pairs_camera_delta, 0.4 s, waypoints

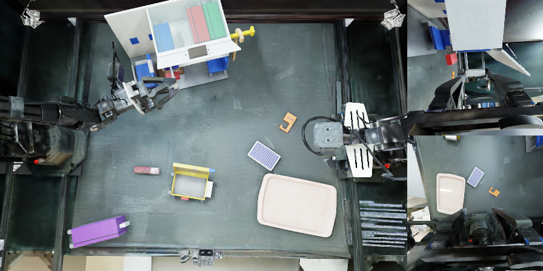R 289 24 664, -28 15 95, 1 -99 16, 63. L -75 -125 714, 91 -42 4, -3 -16 -99, 54. Camera 867, -1 -17 -99

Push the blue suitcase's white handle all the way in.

R: position x=+0 y=+0 z=+0 rotation rx=-0.7 ry=-0.2 rz=-0.3 grip=+1 | L: position x=+4 y=+17 z=-1 rotation rx=-0.4 ry=-2.7 rz=-15.3 grip=-1
